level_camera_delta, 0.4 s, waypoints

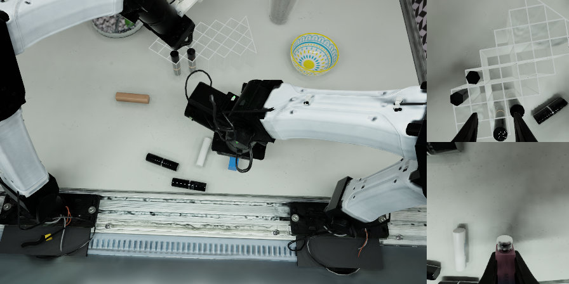R 54 651 258, -1 98 21, 98 5 -18, 18. L -67 585 500, 28 90 34, 73 3 -68, 41. Camera 699, 1 92 38, 100 -1 0

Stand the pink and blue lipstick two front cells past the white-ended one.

R496436579463530530486 L518447377558505465506
